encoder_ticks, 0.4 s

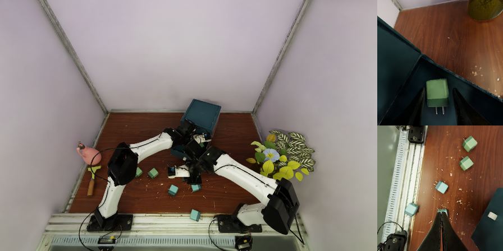R joints 47 78 64 -57 -21 -47, 157 -43 169, -7 47 -88, 99 14 0, 0. L joints -46 125 104 -29 13 36, 376 -126 122, 26 -60 -76, -97 -16 -21, 51. Camera -113 -58 898, 63 0 -77, 1 -100 1
2579,2934,2778,1394,1807,1509,0,1521,3475,3230,1720,2201,2457,51

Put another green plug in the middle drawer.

2579,2934,2778,1394,1807,1509,0,1518,3455,3367,1545,2191,2441,50
